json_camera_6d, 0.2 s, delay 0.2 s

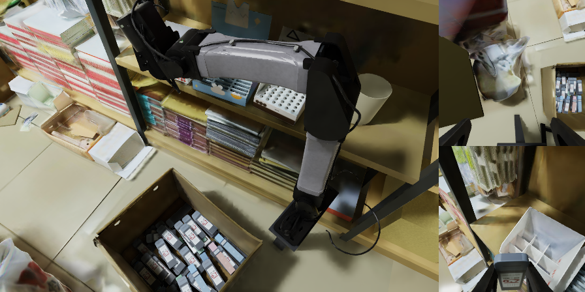R -151 -250 647, -25 -52 82, 96 -27 11, 31. L -439 249 288, -32 24 92, 69 -60 40, 92. Camera 1023, 0 -56 -83
{"right": {"position": [-0.151, -0.250, 0.647], "rotation": [-0.165, -0.806, -0.568, 0.955, -0.274, 0.111], "gripper": 0.031}, "left": {"position": [-0.439, 0.249, 0.288], "rotation": [-0.647, -0.762, -0.027, 0.692, -0.601, 0.400], "gripper": 0.092}}

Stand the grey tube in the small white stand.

{"right": {"position": [-0.138, -0.284, 0.638], "rotation": [-0.078, -0.768, -0.635, 0.972, -0.200, 0.122], "gripper": 0.000}, "left": {"position": [-0.439, 0.249, 0.288], "rotation": [-0.647, -0.762, -0.027, 0.692, -0.601, 0.400], "gripper": 0.092}}
